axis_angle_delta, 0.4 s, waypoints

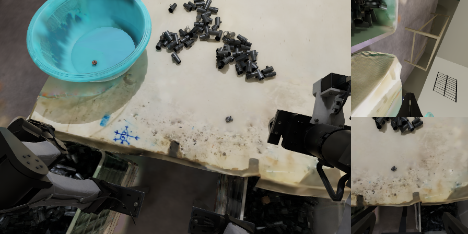R 275 -234 303, 47 -1 -89, -1 -100 1, 92. L 163 565 51, 31 85 -42, -8 46 88, 0. Camera 103 -8 700, 32 8 -94, 25 -97 0

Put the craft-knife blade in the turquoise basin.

right position: 0.0 0.0 0.0; gripper: 9.2
left position: 5.2 1.0 5.7; rotation: -0.72 0.44 -0.54 14.8; gripper: 0.0
